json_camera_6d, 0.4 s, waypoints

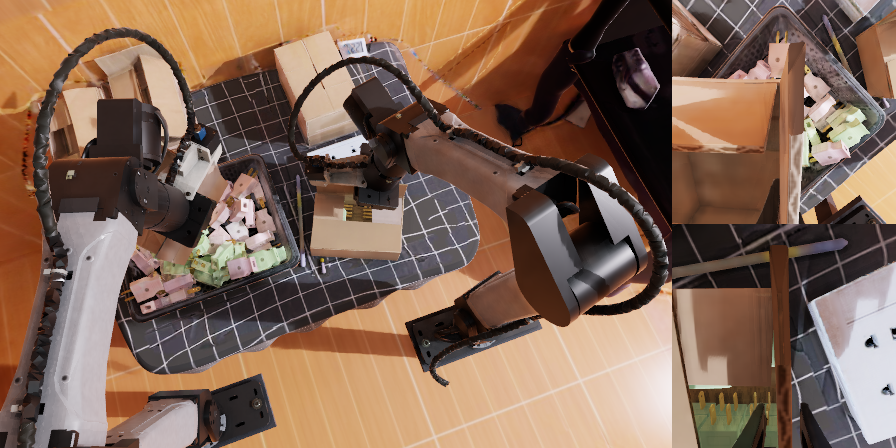R 46 -50 813, -24 30 92, 7 -94 32, 26. L -200 -12 675, 9 8 99, 91 40 -12, 3. Camera 808, 0 -31 -95
{"right": {"position": [0.046, -0.050, 0.813], "rotation": [-0.968, -0.139, -0.209, 0.067, -0.945, 0.320], "gripper": 0.026}, "left": {"position": [-0.200, -0.012, 0.675], "rotation": [0.408, -0.912, 0.037, 0.908, 0.401, -0.119], "gripper": 0.003}}

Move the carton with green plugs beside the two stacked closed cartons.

{"right": {"position": [0.046, -0.050, 0.813], "rotation": [-0.967, -0.140, -0.213, 0.066, -0.945, 0.320], "gripper": 0.027}, "left": {"position": [-0.213, 0.015, 0.674], "rotation": [0.504, -0.863, 0.034, 0.853, 0.492, -0.176], "gripper": 0.001}}
